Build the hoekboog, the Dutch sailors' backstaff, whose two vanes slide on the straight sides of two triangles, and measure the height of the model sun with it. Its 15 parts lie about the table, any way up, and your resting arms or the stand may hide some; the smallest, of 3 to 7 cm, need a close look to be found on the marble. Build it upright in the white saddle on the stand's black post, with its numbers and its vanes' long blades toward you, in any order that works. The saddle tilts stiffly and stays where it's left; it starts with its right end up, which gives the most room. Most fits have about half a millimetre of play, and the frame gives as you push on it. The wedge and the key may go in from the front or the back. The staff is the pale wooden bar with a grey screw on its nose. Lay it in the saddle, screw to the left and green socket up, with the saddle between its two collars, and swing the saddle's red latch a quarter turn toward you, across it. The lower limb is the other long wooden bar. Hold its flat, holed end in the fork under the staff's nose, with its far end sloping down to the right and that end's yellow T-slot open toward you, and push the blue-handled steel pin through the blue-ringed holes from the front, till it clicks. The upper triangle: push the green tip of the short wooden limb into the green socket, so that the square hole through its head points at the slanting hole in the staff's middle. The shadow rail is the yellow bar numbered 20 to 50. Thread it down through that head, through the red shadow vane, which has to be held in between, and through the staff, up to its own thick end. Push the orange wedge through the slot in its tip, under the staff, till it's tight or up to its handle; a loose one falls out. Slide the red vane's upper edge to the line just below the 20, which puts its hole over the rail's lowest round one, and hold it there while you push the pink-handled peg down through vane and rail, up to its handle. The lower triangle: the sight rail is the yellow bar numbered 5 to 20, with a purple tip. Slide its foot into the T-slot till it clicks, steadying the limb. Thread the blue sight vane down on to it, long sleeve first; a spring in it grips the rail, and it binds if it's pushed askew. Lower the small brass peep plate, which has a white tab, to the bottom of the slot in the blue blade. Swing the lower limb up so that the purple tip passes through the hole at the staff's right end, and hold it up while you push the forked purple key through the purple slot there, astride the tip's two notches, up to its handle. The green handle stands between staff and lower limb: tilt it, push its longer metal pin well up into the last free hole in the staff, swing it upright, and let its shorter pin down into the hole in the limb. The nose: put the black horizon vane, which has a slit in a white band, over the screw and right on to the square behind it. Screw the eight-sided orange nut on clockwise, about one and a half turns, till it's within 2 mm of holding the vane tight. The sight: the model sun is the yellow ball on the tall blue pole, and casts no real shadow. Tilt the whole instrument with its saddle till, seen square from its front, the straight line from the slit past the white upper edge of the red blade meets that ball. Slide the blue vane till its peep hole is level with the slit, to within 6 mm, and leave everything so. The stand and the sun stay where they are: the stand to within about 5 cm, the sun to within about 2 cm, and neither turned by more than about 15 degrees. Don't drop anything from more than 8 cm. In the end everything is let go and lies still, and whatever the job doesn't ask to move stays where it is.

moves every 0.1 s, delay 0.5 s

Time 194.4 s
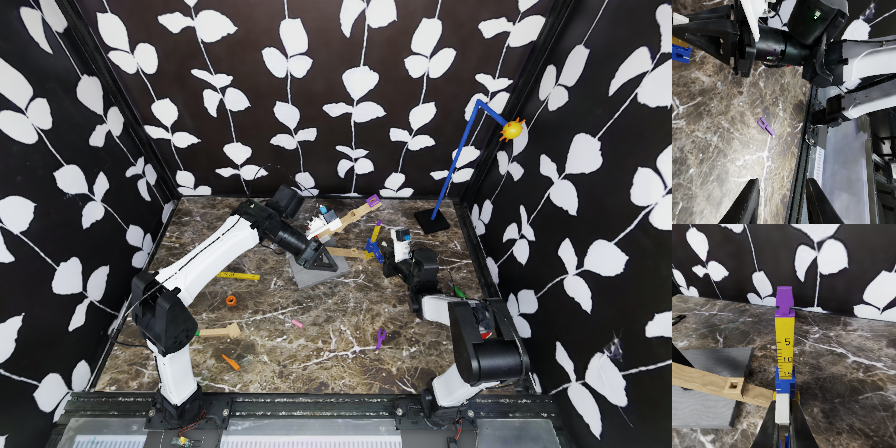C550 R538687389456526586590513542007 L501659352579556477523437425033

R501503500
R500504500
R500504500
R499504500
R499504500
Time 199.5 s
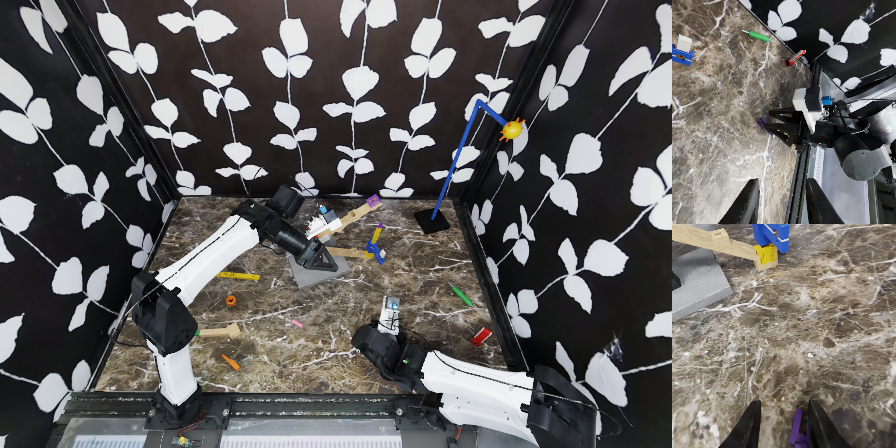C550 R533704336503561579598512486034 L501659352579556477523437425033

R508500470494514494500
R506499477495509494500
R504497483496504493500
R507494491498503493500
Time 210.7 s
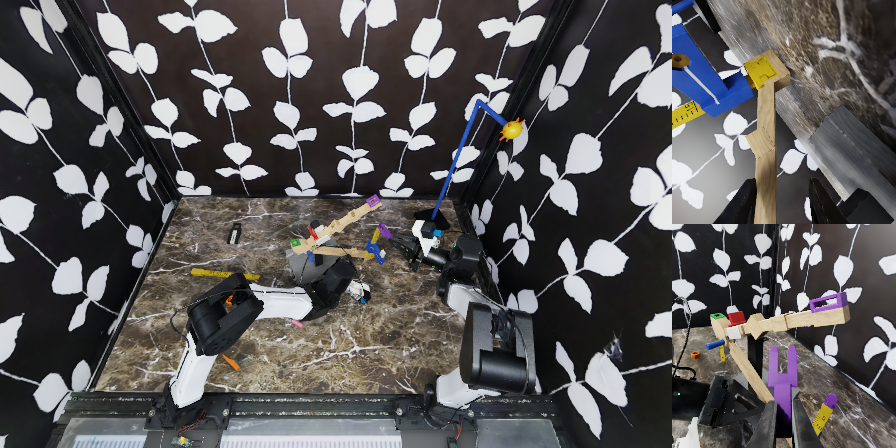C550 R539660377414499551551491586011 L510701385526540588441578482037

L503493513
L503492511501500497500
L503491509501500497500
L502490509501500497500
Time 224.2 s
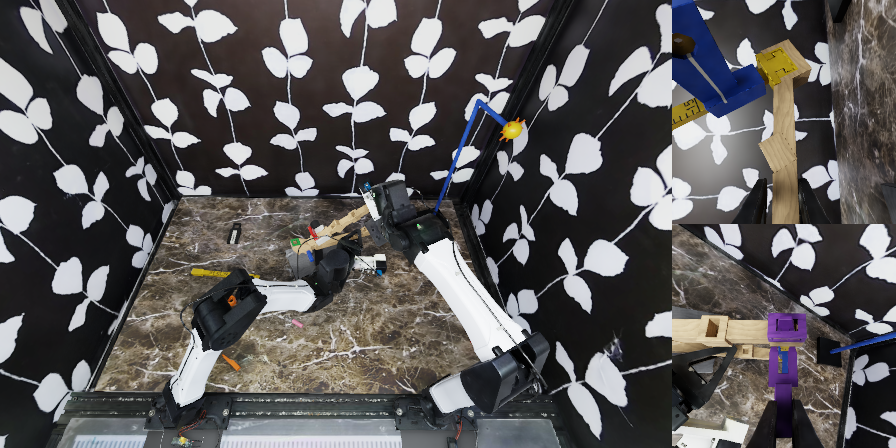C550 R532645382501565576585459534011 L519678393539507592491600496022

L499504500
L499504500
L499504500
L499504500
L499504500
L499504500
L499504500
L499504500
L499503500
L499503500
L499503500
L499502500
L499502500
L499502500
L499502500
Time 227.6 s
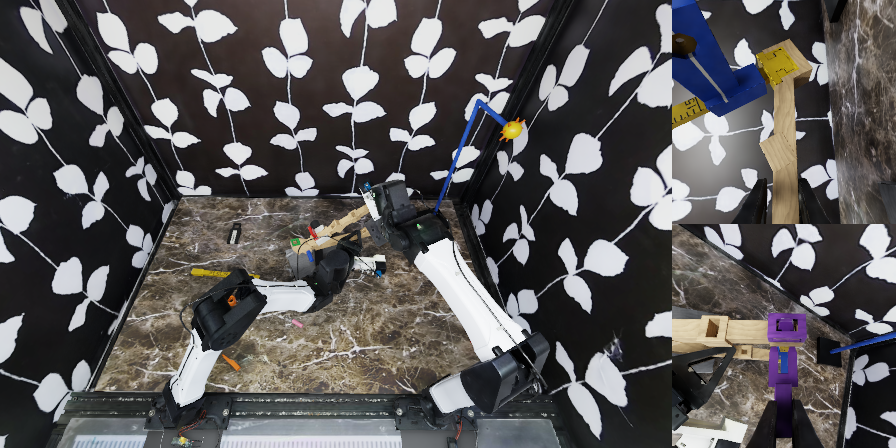C550 R532645382501565576585459534011 L518679393538508592490599496022

hold
R501501501
R502501502
R502501503
R501501503
R500501503
R499501503 L501502501
R499501502 L501502501
R499500502 L501502501
R499499502 L501502500
R498500502 L501502501
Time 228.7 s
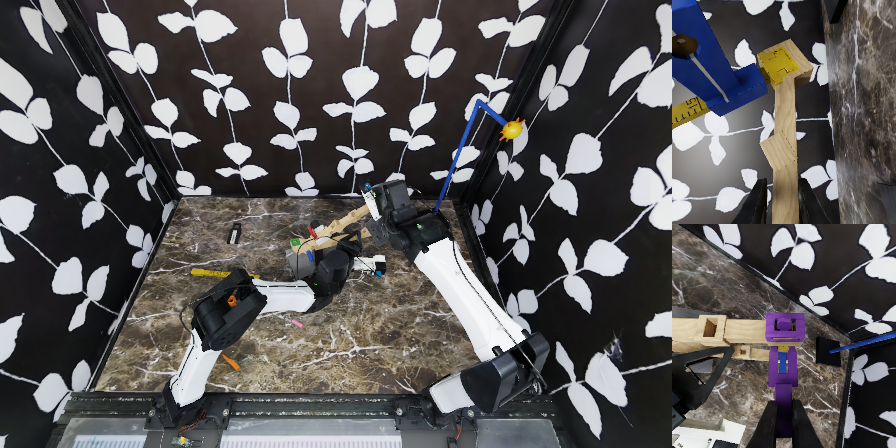C550 R532645382501565576585459534011 L518679393539508592490599496022

R498500502 L501502501
R498499501 L501502501
L501502500
L501502500
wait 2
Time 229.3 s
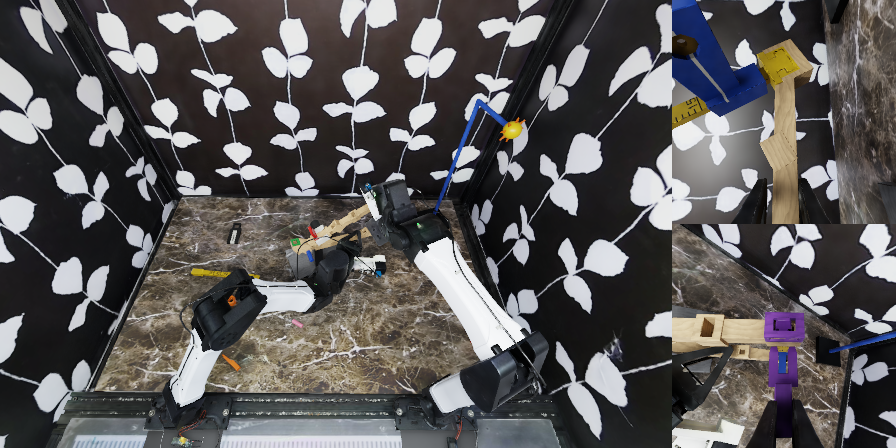C550 R532645382501565576584459534011 L518679393539507592490599496022

hold
hold
hold
hold
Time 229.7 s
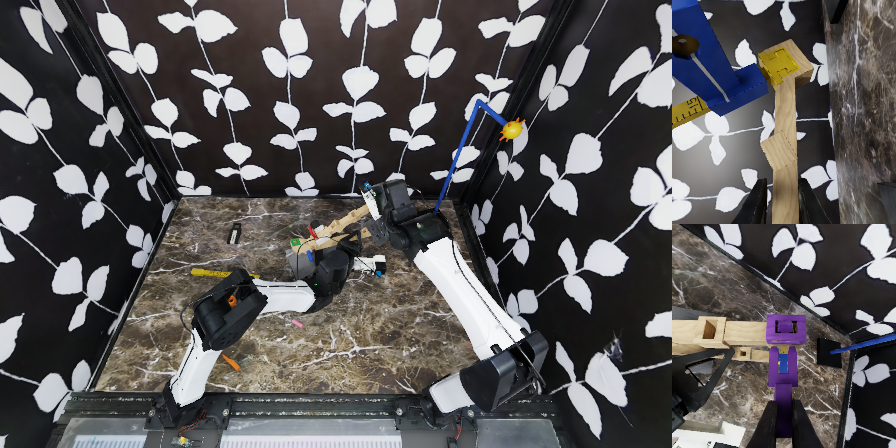C550 R532645383500565576584459535011 L518679393539507592490599496022

R501499501
hold
R501498501
hold
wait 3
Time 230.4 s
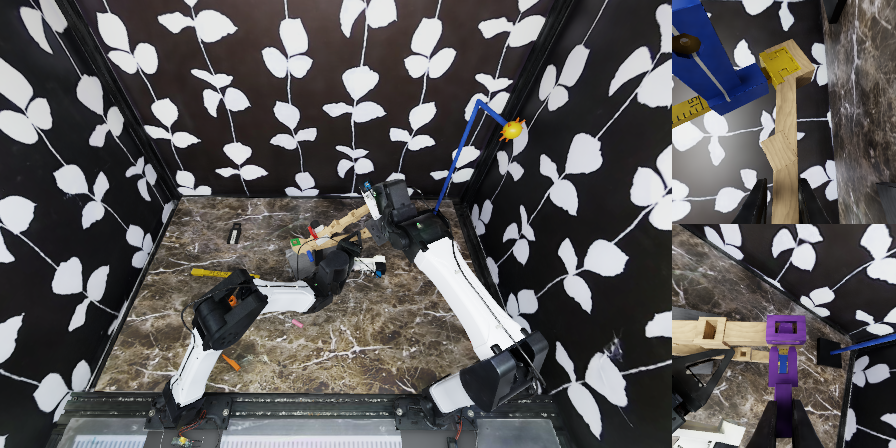C550 R532645383500565576585459534011 L519680393539508592490599496022

hold
hold
hold
hold
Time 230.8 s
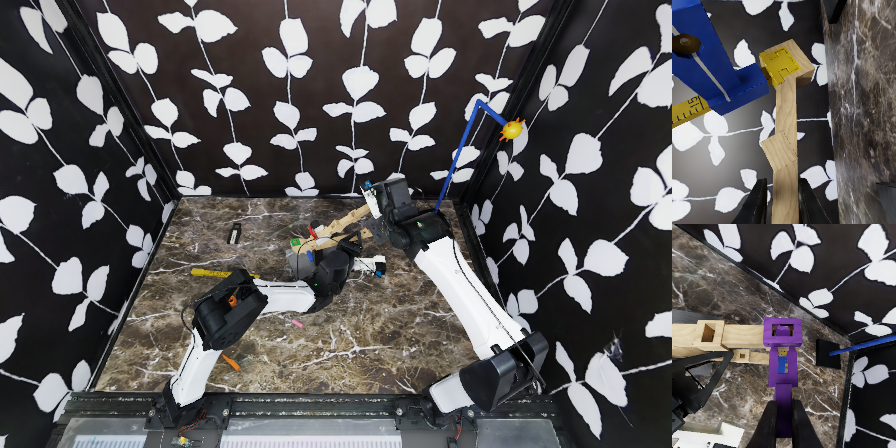C550 R532644383500565576585459534011 L519680393539508592490599496022

hold
hold
R500501501
R500501502
R499501503
R499501503
R498500503
R499500503
R499500502
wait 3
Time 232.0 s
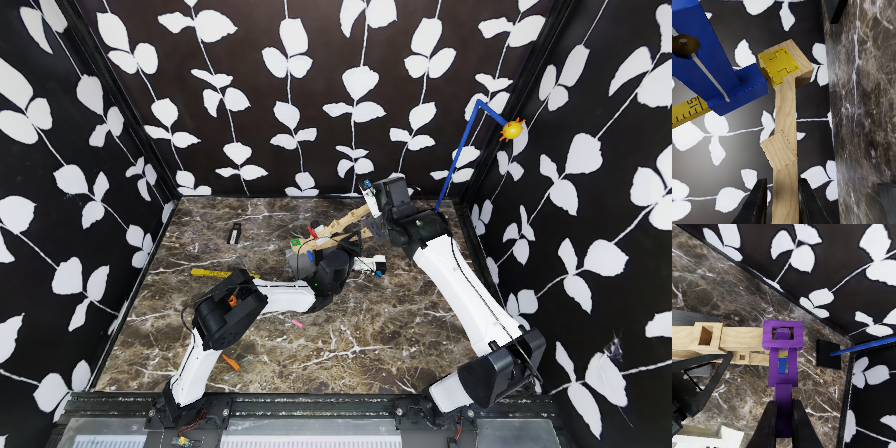C550 R532645384500565576585459534011 L519679393539507592490599496022

R499500502
R498500504
R497500506
R497501506
R496500506501499500490
R495498506
R495498506
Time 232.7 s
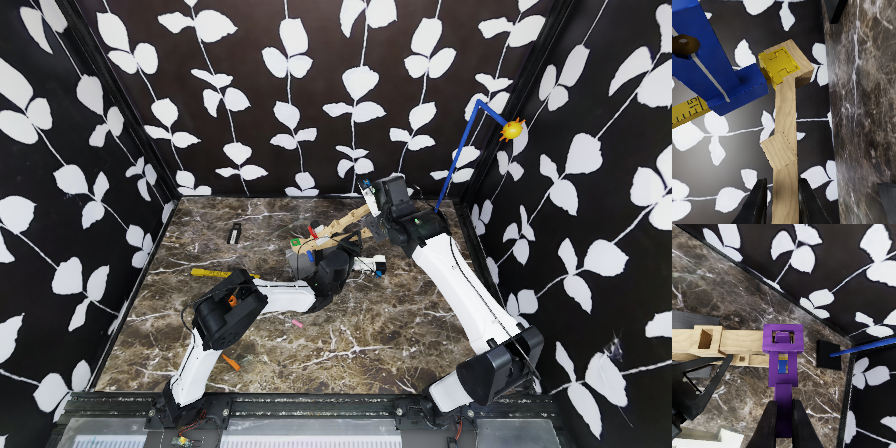C550 R532645385500565576585459534011 L519680393539508592490599496022

R496498506502500501490
R498497506
R498498507
R498499508
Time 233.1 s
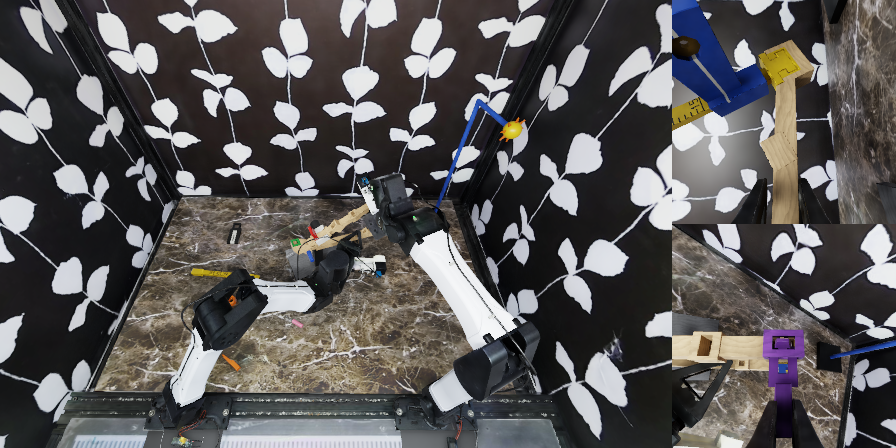C550 R531645386500565576584459535011 L519680393539508592490599496022

R497499508
R496499507
R495498507
R495498506
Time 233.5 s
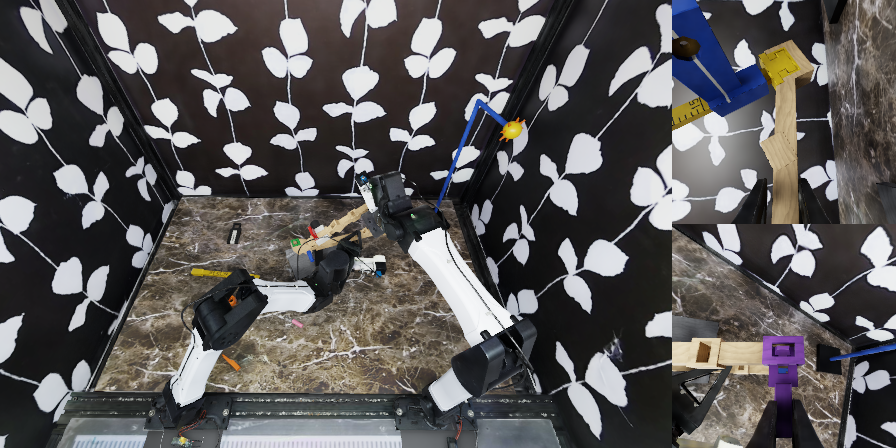C550 R530645388500565576584459535011 L519680393539508592490599496022

R496497507
R498497507
R499498507
R498499507
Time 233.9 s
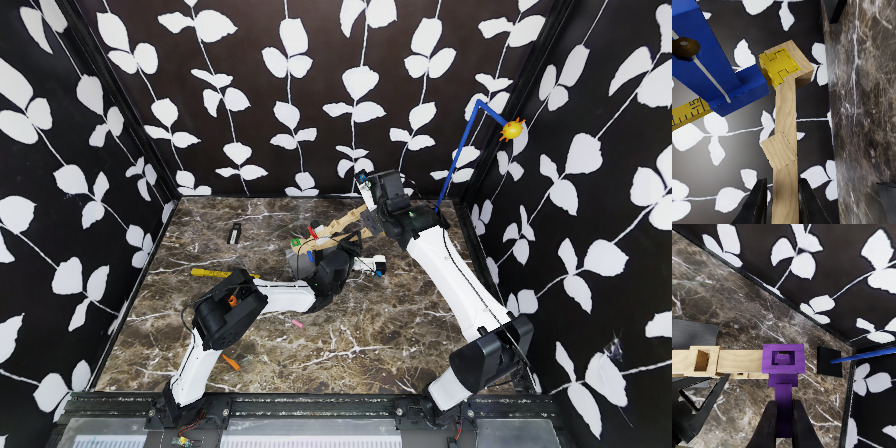C550 R530645390500564576585459535011 L519680393539508592490599496022

R498499507
R498499507
R500500500500500500490
hold
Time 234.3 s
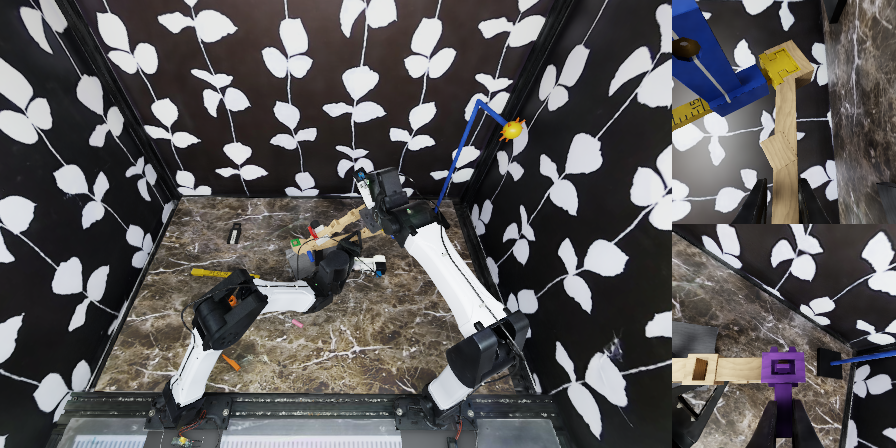C550 R529645391500565576584459535011 L519680393539508592490599496022

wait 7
R500500500500500500519
R500500500500500500519
R500500500500500500515
hold
hold
hold
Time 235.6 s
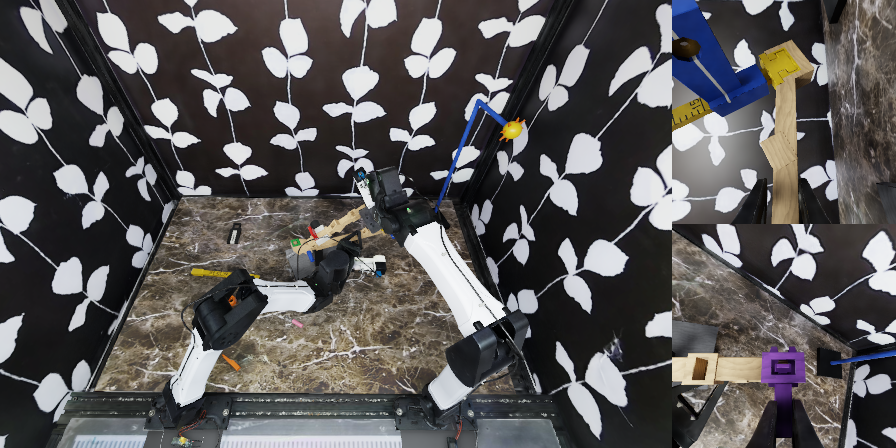C550 R529645391500565576584459535013 L519680393539508592490599496022

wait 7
L499499500
L499499500500500500512
L499500500500500500512
L499500500500500500507
L499503500
L499504499
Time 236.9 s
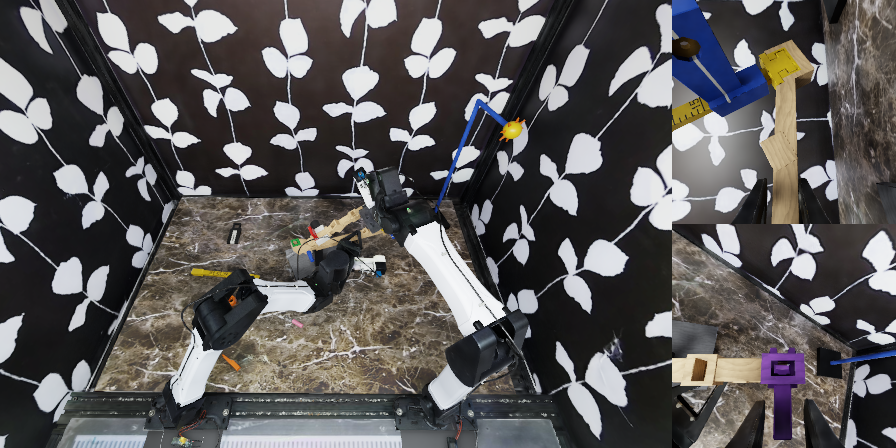C550 R529645391500565576584459535029 L519680393539508592490599496022

L498503500
L499503500
L499503499
L499503499
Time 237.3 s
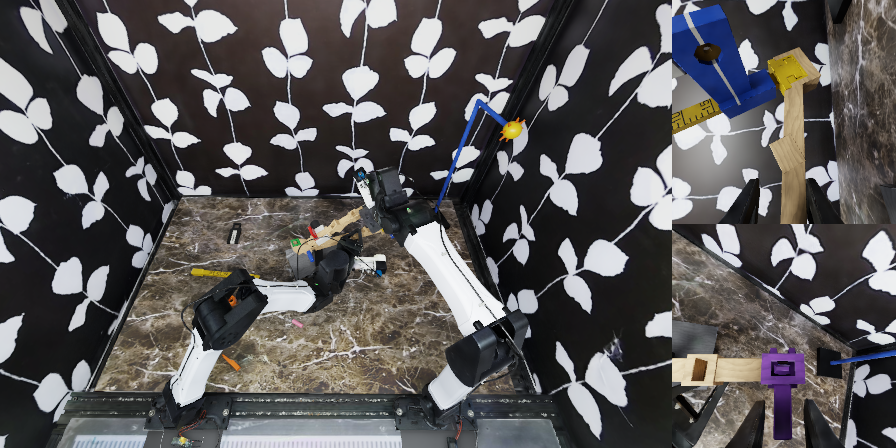C550 R529645391500565576584459535029 L519679393539506592491600497033

L499503499
L499503500
L499503499
L499503499
L499503499
L499503499
L499503499
L499502500
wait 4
R501500497 L499497498501500499500
R502500494498501499500 L497494496501499498500
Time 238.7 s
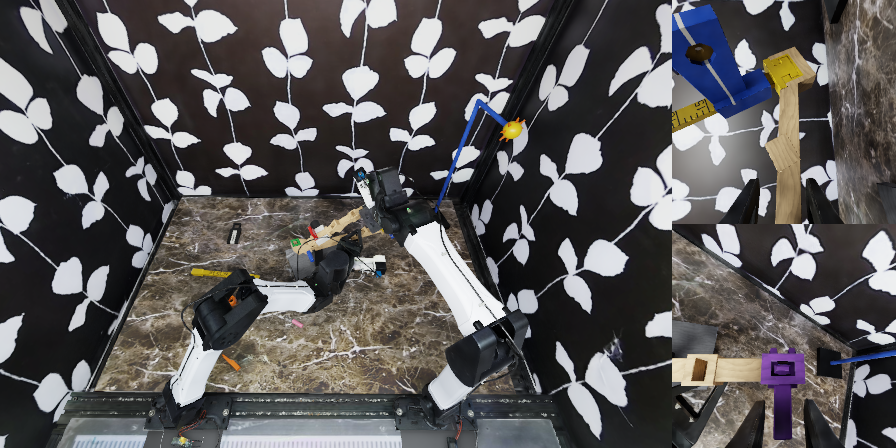C550 R529645391500565576584459535029 L519680393539508592490599496033

R503496486497500498500 L494494488
R505492479497500497500 L492490481501500497500
R513488474496498492506 L492487472498502495500
R519485469495496488506 L493485467496505493500
R534484471493493481507 L492480463490508491500
R547489474491491475500 L492481460484511490500
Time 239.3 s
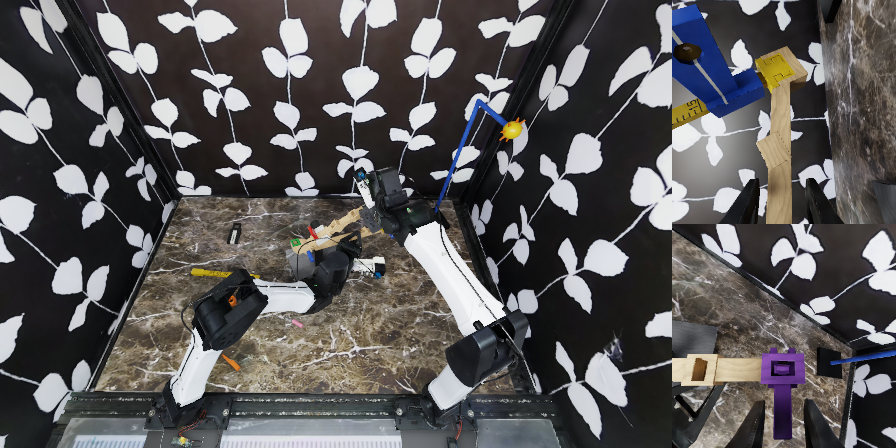C550 R529645391500565576584459535029 L518681392539509592489599495033

R562497477487489470500 L489478455477515488500
R572503477483488466500 L487478449473519486500
R572506476481488468500 L483479455472521486500
R569507475480487472500 L481482463472522487500
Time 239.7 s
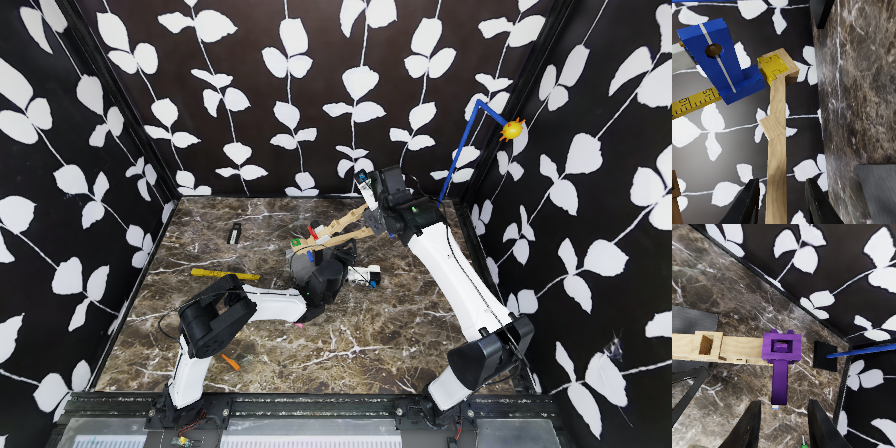C550 R531642386501568573580456539035 L514680384541512591491599491033

R561519480480492481500 L477486485474521489500
R553530487480496489500 L473489499477520491500
R542548495480501498500 L472488506479520491500
R535567501479505505500 L473478507481519489500
